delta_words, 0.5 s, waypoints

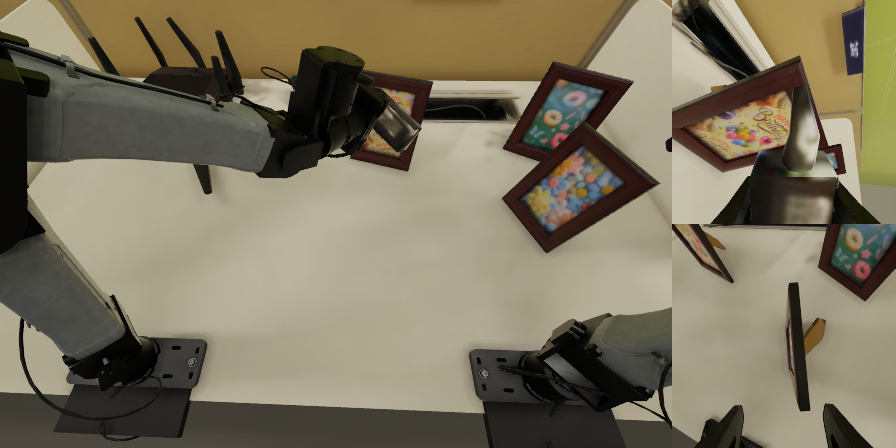R 443 261 277, -36 83 44, 93 27 25, 57. L 60 327 445, 49 34 80, 42 -90 13, 51. Camera 509, -1 85 53, 100 1 0

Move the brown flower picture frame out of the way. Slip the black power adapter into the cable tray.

R left 68 up 1 away 2 tipaway 5 cw 20 tipleft 11 open 8 L right 48 down 13 near 24 tipright 18 close 41
